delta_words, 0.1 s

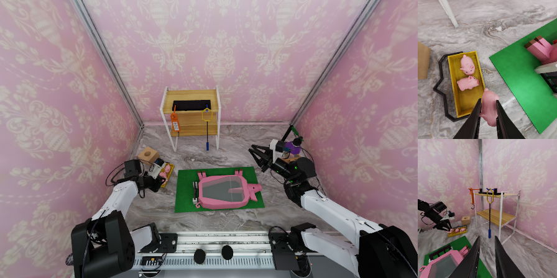R 190 506 359, -78 -12 61, 62 1 79, 25. L -247 724 318, 35 81 48, 86 -8 -50, 23. Camera 797, 0 77 63, 100 0 0

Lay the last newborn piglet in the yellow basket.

R right 0 tipaway 0 open 1 L left 25 up 8 away 14 tipaway 2 ccw 11 tipleft 3 close 1
